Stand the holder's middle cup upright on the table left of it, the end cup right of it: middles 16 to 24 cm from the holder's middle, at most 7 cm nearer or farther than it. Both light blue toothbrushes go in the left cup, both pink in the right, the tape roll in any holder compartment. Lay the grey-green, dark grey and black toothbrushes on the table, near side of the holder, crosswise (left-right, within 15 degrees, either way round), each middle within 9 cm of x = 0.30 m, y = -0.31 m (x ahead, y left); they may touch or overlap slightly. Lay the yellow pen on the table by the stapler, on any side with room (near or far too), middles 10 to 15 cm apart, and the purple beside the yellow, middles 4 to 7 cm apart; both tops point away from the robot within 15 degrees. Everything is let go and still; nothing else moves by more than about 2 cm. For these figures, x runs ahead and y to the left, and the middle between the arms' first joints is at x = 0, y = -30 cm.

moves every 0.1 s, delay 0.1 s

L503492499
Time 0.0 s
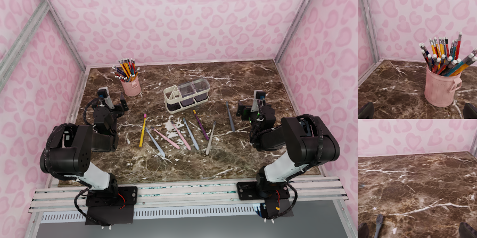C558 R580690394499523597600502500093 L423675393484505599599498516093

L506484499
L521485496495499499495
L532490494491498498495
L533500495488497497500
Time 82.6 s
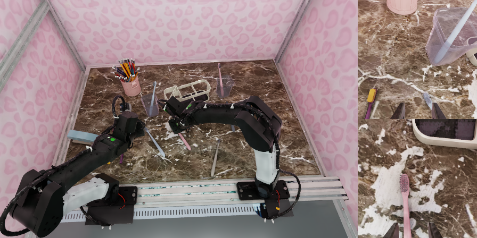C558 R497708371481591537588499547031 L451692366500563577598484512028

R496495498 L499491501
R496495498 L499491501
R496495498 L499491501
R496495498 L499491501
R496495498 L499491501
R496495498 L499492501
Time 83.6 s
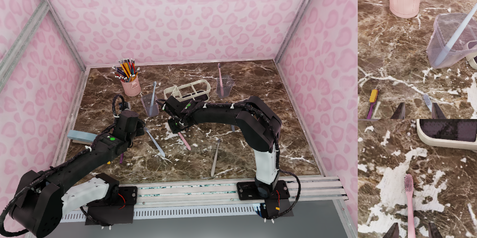C558 R496707370481591536588500547031 L450690366498562578598484515028

hold
R499502499500499500500
R497505498
R496507498500498500500
R496510498
R497511499
R499512500
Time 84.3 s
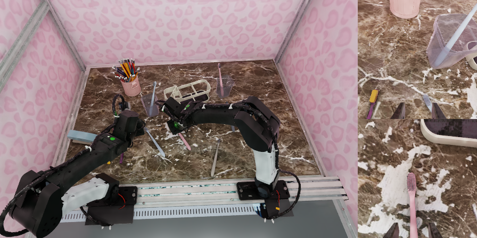C558 R495708370481591536588500548031 L450690366498562578598484515028

R500513500
R501515499
R502515499
R502515499
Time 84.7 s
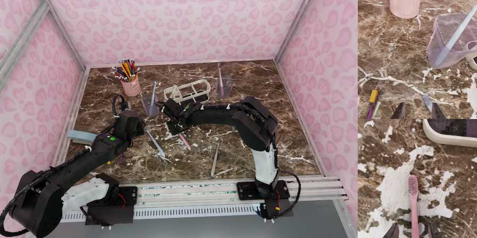C558 R495711370480591536588500548031 L450690366498562578598484515028

R502515499
R502515499
R502515499
R502515499
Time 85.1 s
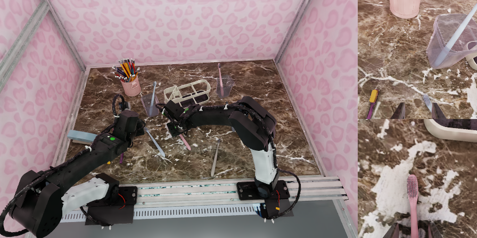C558 R495714370480591536588500548031 L450690366498562578598484515028

R502515499
R503516498
R500500500500500500500
R500500500
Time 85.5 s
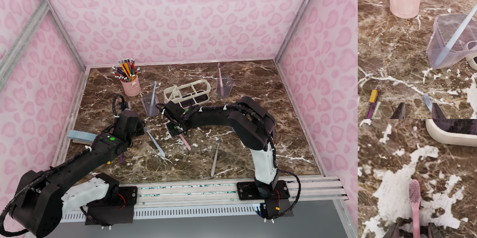C558 R494714371478590537588501548031 L450690366498562578598484515028

hold
hold
R500500500500500500469
R500500500500500500469
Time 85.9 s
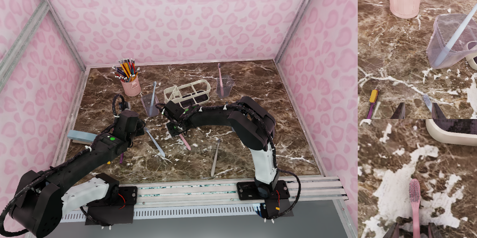C558 R494714370479590537588501548022 L450690366498562578598484515028

R500500501500500500487
R500500501500500500495
R500500501501500500495
R499500501501500500495
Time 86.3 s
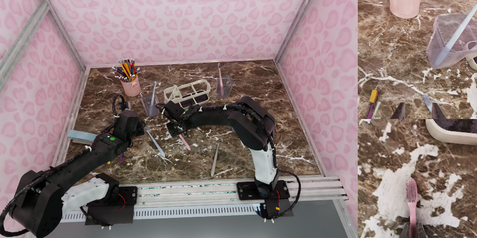C558 R494714370479591537588501548006 L450690366498562578598484515028

R500485501502500501495
R500470502504500502495
R500463502505500503495
R501450505510501505495
R502440508514501507495
R504437511517502508495
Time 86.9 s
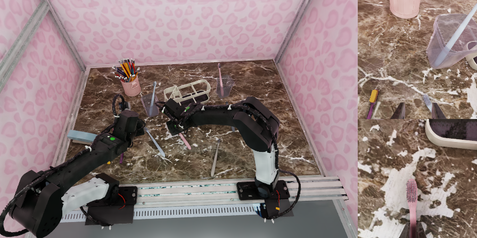C558 R494705370476588540588502548006 L450690366498562578598484515028

R506452509514502505495
R510458511514502504495
R513460512514501504495
R516454515516501505495
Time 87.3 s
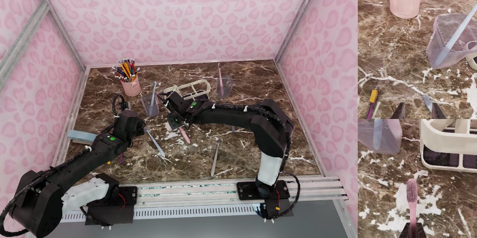C558 R494693372472582549588502547006 L450690366498562578598484515028

R513458515515501505495
R515456520516501506495
R519458523517502505495
R524455526518502506495
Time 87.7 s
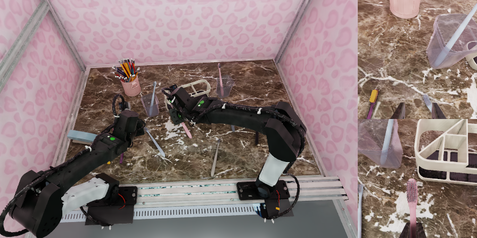C558 R497682375467575558588502548006 L450690366498562578598484515028

R518460521516502505495
R519459523517501506495
R521461526517501506495
R526459529518501507495
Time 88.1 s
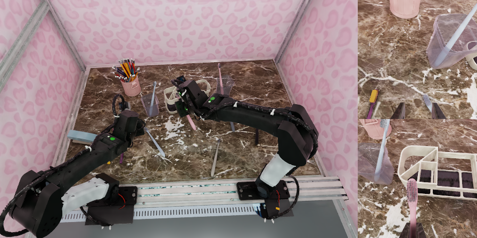C558 R502674381465567565588501547006 L450690366498562578598484515028

R520462524516501506495
R519461523517500507495 L501495499
R519462524517499507495 L503491499
R524462528518499508495 L504487498
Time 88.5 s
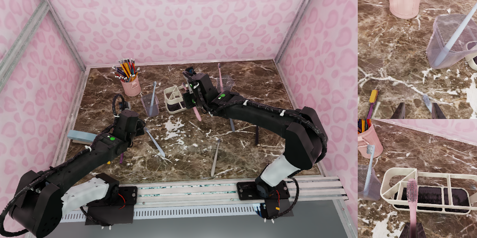C558 R508667389464557573590500545006 L451689366499562579598484514028

R520465524516499507495 L502491498
R519464523517499508495 L502502495495495501500
R520463523519498508495 L503510493491492502500
R525461527520498509495 L505515492488490502500
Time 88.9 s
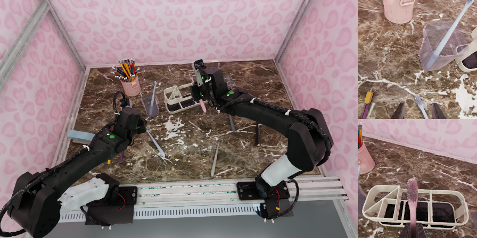C558 R515662397462548579590500543006 L454685366501562578598482513028

R521464522518499507495 L499514494491491502500
R520462523519498508495 L497516493490489503500
R520463523520498508495 L498518492490489503500
R525465528521498508495 L501519492488488503500
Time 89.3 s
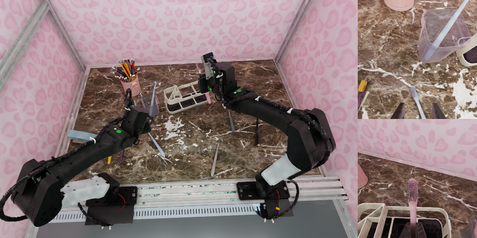C558 R522656406459534585590501543006 L458688365496570571596484521028

R522471522517499506495 L498516492491490503500
R520476523517498506495 L496516493491489503505
R520481524518497506495 L496517492490489504505
R525483529519498506495 L498520493489489504500
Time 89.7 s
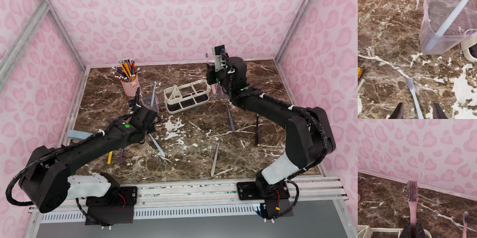C558 R530651414459522589591502541006 L460691364492575565595485528031

R522485522516499504495 L496517493491491504500
R521482521518498505495 L494517492491491504500
R521480522520498506495 L494517492491491504500
R526483527521498506495 L496518492490490504500
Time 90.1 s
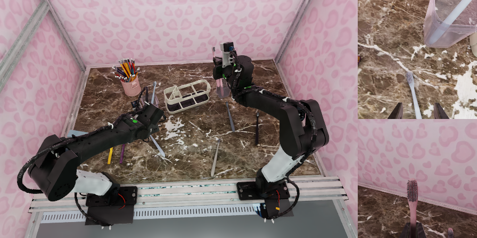C558 R537651423459510591591503541006 L462695363488580558592488536032

R523485521517499505495 L495516492491492504500
R523482519516499504495 L495517491491492504500
R524477520516498504495 L495518490490493504500
R525479524516498504495 L496520490489493503500
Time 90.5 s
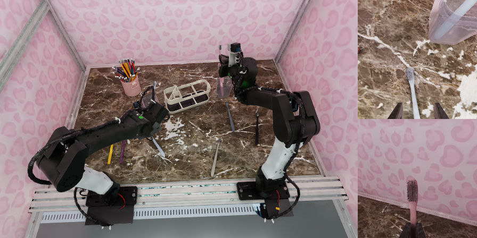C558 R545654432460502591591503540006 L463698363484584552590491543032

R524496519513499503495 L495521490488492503500
R519509511510499502495 L494521490488492503500
R510518500508498502495 L494519490489493503500
R504523494508498501495 L493518489490494504500
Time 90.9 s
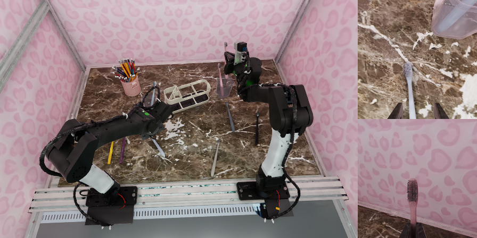C558 R553659440460495592592503540006 L465701363482587545587493549032

R504525491507499501495 L491515490491495504500
R505519492506499501495 L491513491492496504500
R505512492507500501495 L490511491493496504500
R505506493508500501495 L490510492494496504500
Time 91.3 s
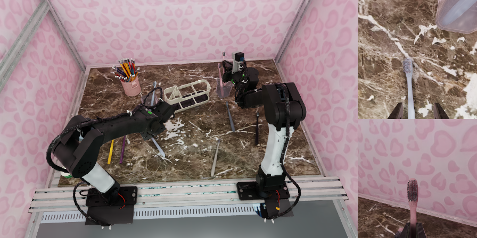C558 R552670438458495591591503542006 L466704362481589541586495551032

R505506493507500501495 L489510492494497504500
R505508494505500500495 L489510492494497504500
R505505493505501500495 L489510492494497504500
R506503494505501500495 L489509493494497505500
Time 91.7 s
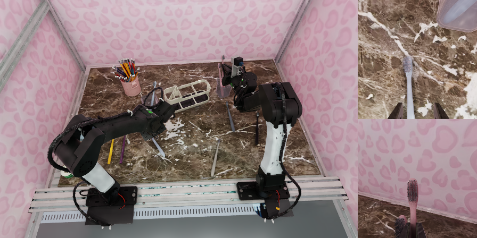C558 R552675438458492590590502543006 L466704362481590539585495552032

R506503494504501500495 L489509493495497505500
R506505495504501500495 L488509493495497505500
R507506495503501500495 L488509492495497504500
R506505495503501500495 L488509492495498505500
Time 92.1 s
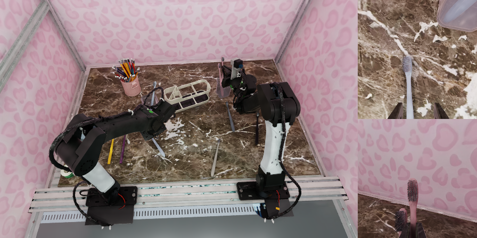C558 R552676437458491590590502543006 L466704362481590539585496553032

R506502495503501500495 L488509492495498505500
R506498495503501500495 L488509492495498505500
R506497495503501500495 L488509492495498505500
R506498496503501500495 L488509492495498505500
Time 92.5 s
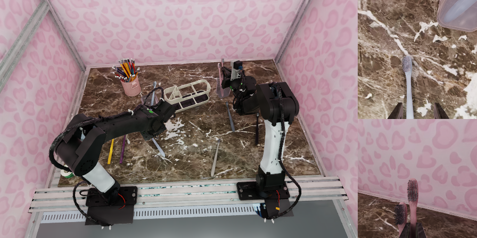C558 R552678437458491590590502543006 L466705362481590539585495553032

R506498496503501500495 L488509493495498505500
R506498496 L489508493495498504500
R506498496 L491505495497498503500
R506498496 L493504496498499502500
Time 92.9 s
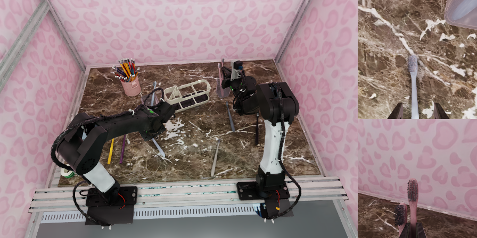C558 R552678437458490590590502543006 L465706361478591536584499554032

R505499497 L494503496498499502500
R503499498 L494503496498499502500
L494503496
L494503497
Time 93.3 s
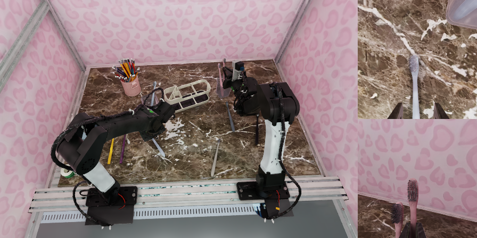C558 R554677436459489590591501542006 L465706361478591536584499554032

L494503497
L495503497
L496503497
L496503497
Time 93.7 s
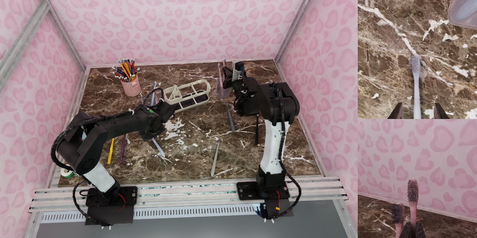C558 R554677436458489590591501542006 L464706361477591535584500554032

L496503497
L496503497
L496503497
L496503497
L496503497
L497503498
L497503498
L497503498
L498502498
L498502498
R500500500500500500514 L498505499
R500500500500500500514 L499507500
R500500500500500500511 L499510500
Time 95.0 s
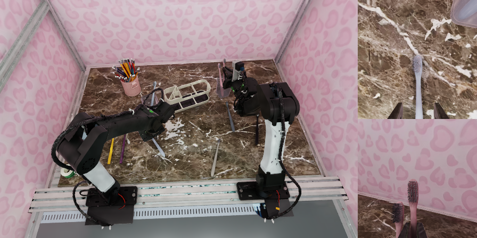C558 R554677436458489590591501542013 L464707361477591534584501554032

L499511500
L499512501
L500511502
L501511502
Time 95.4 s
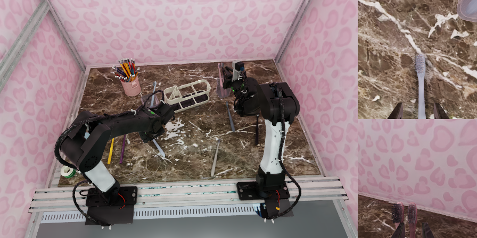C558 R554677436458489590591501542018 L463709360476591533584503555032

L502511502
L501511502
L501511502
L501511502
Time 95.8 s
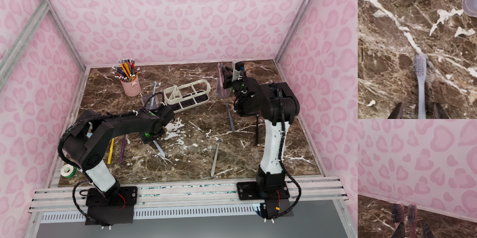C558 R554677436458489590591501542018 L463712360476591533584503555032

L501511502
L501511502
L500500500500500500500
L500500500
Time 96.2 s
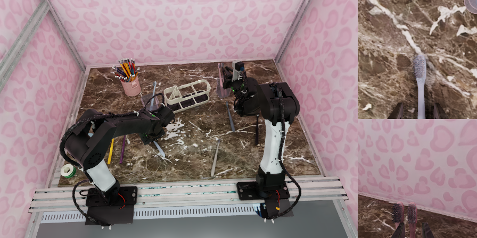C558 R554677436458489590591501542018 L463714360476591533584502555032

hold
hold
L501500501500500500467
L501499501500500500467
L501499501500500500488
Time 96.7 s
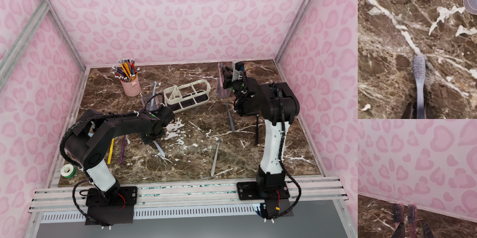C558 R554677436458489590591501542018 L463714361476591534584502555010

L500500500500500500494
L500500500500500500494
L500500500500500500494
R506489486 L500483501503502500494
R511478471498501500500 L500466501505504500494
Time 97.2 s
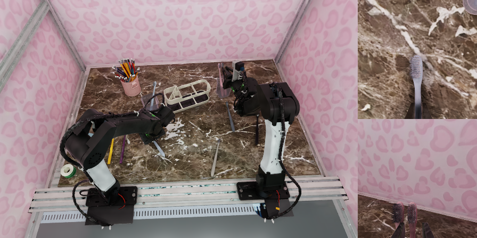C558 R554678436458489590591501542018 L463714361476591534584502555007

R512470460494503500500 L501456502510508500494
R508462458491505500500 L503450505515511499494
R505465463490505499500 L502456506516512501494
R501482462485507499505 L500462505515513503494
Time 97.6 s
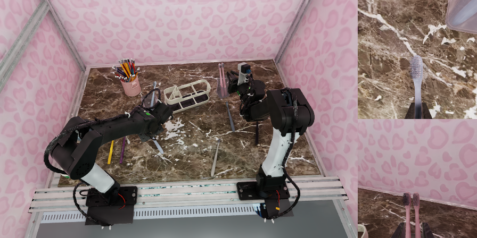C558 R558669422461497592592504539018 L464701362481588545586493550007

R498499460480507499505 L498466504515514505494
R496508461479508499500 L499467505516514504494
R497511460479509499500 L501464508517514503494
R497512459478510499500 L503462511519514503494
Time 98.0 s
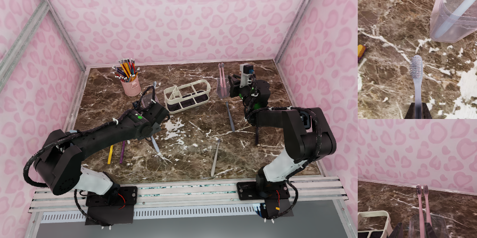C558 R557667411465510593594507534022 L463693361484582554591491540007

R498514459478509499500 L504463512518514502494
R498515458478510499505 L504462513519514502494
R498519456477511498505 L505460515520514502494
R498522456478511498500 L506461515520514502494
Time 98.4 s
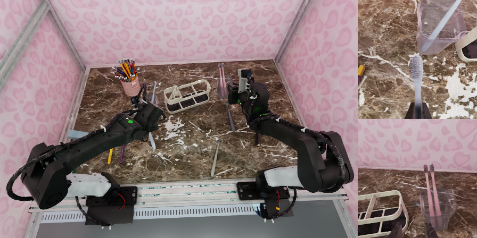C558 R553668396471529591596512527026 L463683364492572569596487525007

R499522455478511498500 L506460517520513501494
R501521455478512498500 L505459519520513501494
R500519456479512498500 L505460520520512500494
R500514456480512498505 L507460521520514500494
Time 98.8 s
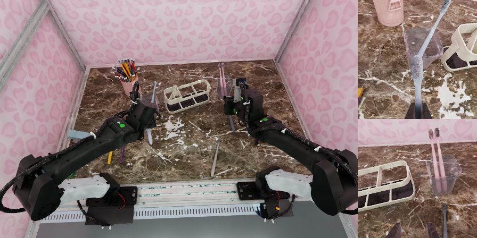C558 R550674384476546585597514520026 L463675367498563578598486514007

R500509458482513498505 L509459522520515499494
R501505460484513498500 L510460522520515499494
R501506459484514498500 L512458524521516498494
R502507458483514498500 L513457525523517498494
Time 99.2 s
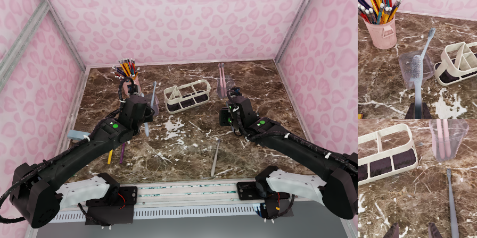C558 R546679371482563575598514512031 L463668373505552585599487502007

R503505462485514498500 L513458524522517498494
R504508462484514498505 L514457527524518498494
R503512460484514497505 L516457530525519498494
R504509465486513497500 L515462527523517498494
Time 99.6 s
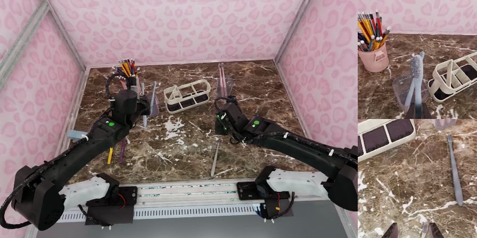C558 R543683359489576564599513502034 L463661381516540590599487489007

R503510465486513497500 L517462529524518498494
R503511466486513498500 L517458532527520498494
R503507472490511498500 L515461526525517498494
R502510472489511499500 L516458529527519498494
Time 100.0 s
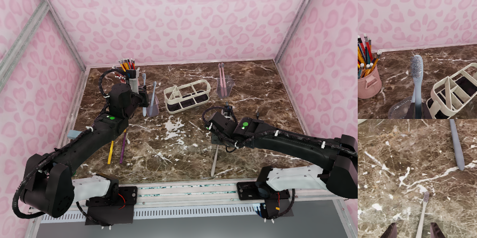C558 R541690346497587550599508491035 L463659392528528592596489474007

R499513470487510499500 L518452532531521498494
R498508477490508500500 L514455525528517498494
R498510477489508500500 L514457525527515498494
R497511476488508500500 L515456524527514498494
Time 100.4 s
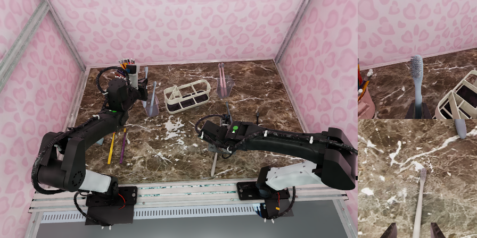C558 R540695340501591541599506484035 L464659401538519590592491463007

R497515478488507500500 L511474523523510498494
R498516482488506499500 L507492516519507499494
R501511488492505500500 L507492506517506499494
R502510490493504500500 L504499498516504499494
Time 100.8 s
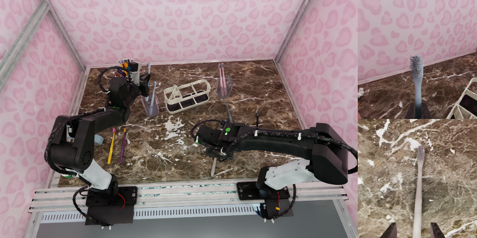C558 R538702334504596528597503478035 L466663409545510589589494455007

R503509492495503499500 L502507494515503500494
R504509493495503498500 L501513492513503500494
R505507494496503498500 L501507493513503500494
R506504495497502498500 L501498494514503500494
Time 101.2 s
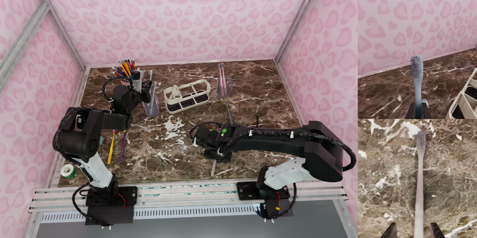C558 R537705332504597523597502476035 L466675408546510588589494455007

R506502496498502498500 L501491495515503499494
R506501497498502498500 L502492495514502499494
R507501497498502498500 L502492495512502500494
R507501497498502498500 L502491494511502500494
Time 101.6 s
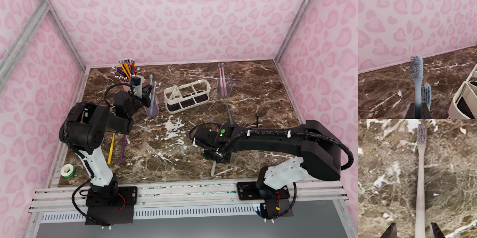C558 R537706332503598521597502475035 L465679408546507588589495454007

R508501497499501497500 L502488495511502500494
R508501497499501497500 L502490495511502500494
R508500497499501497500 L502491495510502500494
R507500497499501497500 L502492495510502500494
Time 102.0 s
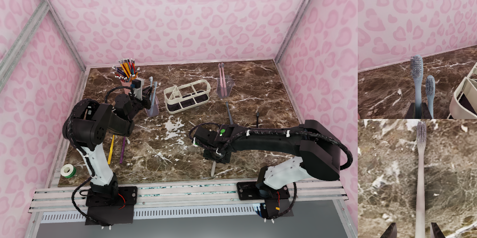C558 R537707332503598521597502475035 L465681407546506589589495454007

R508500497499501497500 L502490495510502500494
R508499497499501497500 L502487496509502500494
R508499497499501497500 L502488496508502501494
R508499498499501497500 L502488496507502501494
